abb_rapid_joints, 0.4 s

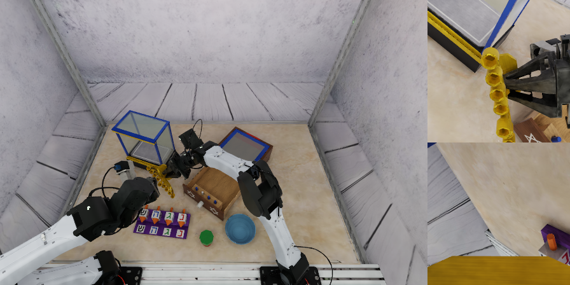R joints 41 130 107 -30 -47 77, 338 151 125, -17 82 -54, -41 -56 -72, 13. L joints -52 51 52 -47 -39 -60, 231 177 236, 83 -4 -56, 20 -91 36, 59. Camera -141 -46 879, 65 0 -76, 0 -100 0
T_ROB_R: MoveAbsJ [41.1,130.2,107.0,-29.7,-46.9,76.9], vmax, fine, tool0;
T_ROB_R: g_MoveTo 13.0;
T_ROB_L: MoveAbsJ [-52.1,51.1,52.2,-47.3,-39.3,-59.6], vmax, fine, tool0;
T_ROB_L: g_MoveTo 59.4;

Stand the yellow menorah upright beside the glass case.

T_ROB_R: MoveAbsJ [41.5,127.7,103.8,-16.0,-50.6,93.3], vmax, fine, tool0;
T_ROB_R: g_MoveTo 0.0;
T_ROB_L: g_MoveTo 60.1;
